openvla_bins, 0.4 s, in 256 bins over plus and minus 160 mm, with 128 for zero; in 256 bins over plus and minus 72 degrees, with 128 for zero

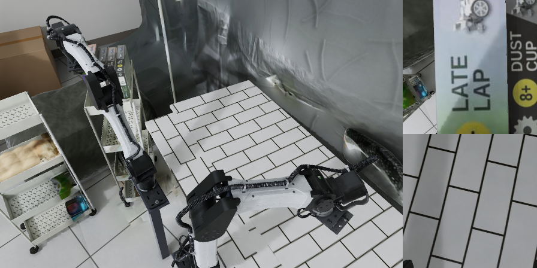R 350 219 835, 38 35 86, 66 55 -51, 93. L -464 -256 1194, 1 27 96, 99 -16 4, 34. Camera 930, 0 -69 -72

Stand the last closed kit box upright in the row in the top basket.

128 128 128 128 128 128 255 128 140 138 123 129 127 72
